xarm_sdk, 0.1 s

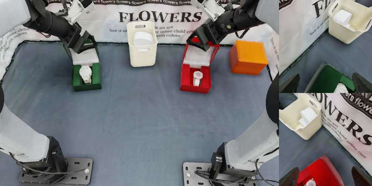R 397 -178 169, 44 49 -75, 76 -65 3, 92. L 385 181 155, 44 -47 -76, -74 -68 -1, 91. Camera -84 -15 607, 50 3 -86, 4 -100 -1
right.set_servo_cartesian([396.9, -178.1, 168.6, 178.1, -41.3, 51.0])
right.set_gripper_position(844)
left.set_servo_cartesian([385.0, 180.5, 155.0, -178.9, -40.1, -48.1])
left.set_gripper_position(841)

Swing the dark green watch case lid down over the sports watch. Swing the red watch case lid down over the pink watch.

right.set_servo_cartesian([383.5, -174.4, 143.8, 180.5, -39.1, 48.5])
left.set_servo_cartesian([374.6, 179.8, 142.1, -181.3, -39.0, -45.1])
left.set_gripper_position(849)
